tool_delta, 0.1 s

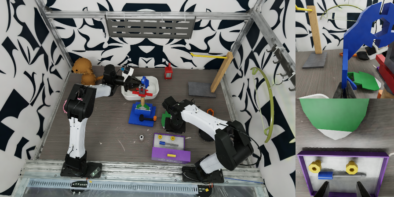R 133 842 363, -6 100 1, 99 6 -13, 36. L -32 723 596, 98 -1 -20, -20 4 -98, 5. Camera 925, 0 82 57, 100 0 0

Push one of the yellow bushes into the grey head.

R488514504493495499500 L497497499502499497495
